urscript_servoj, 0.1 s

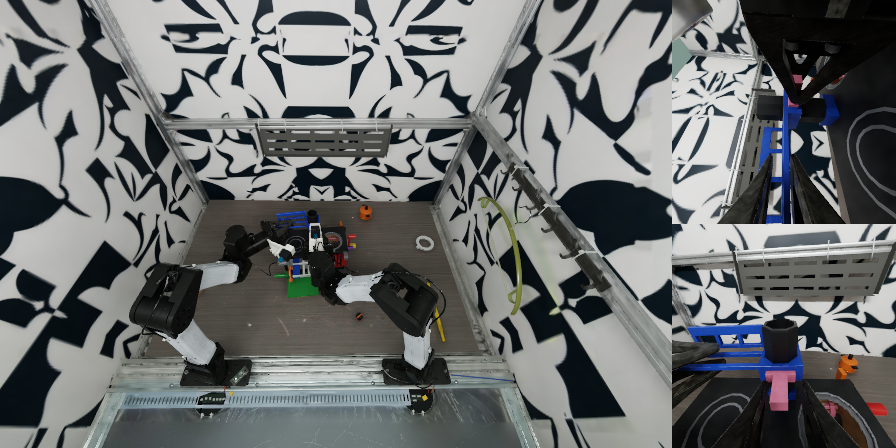R joints 53 107 54 52 45 2, 390 12 211, 99 13 -2, 13 -99 0, 34. L joints -12 97 42 55 40 89, 411 100 225, 61 -79 0, -1 -1 -100, 21. Camera -129 -46 891, 63 -2 -77, -1 -100 1
servoj([0.9179, 1.8717, 0.9370, 0.9088, 0.7850, 0.0289]) # right
rq_move(160) # right
servoj([-0.2160, 1.6957, 0.7393, 0.9534, 0.6965, 1.5573]) # left
rq_move(195) # left

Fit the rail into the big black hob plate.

servoj([0.9165, 1.8742, 0.9428, 0.9190, 0.7771, 0.0311]) # right
rq_move(159) # right
rq_move(193) # left
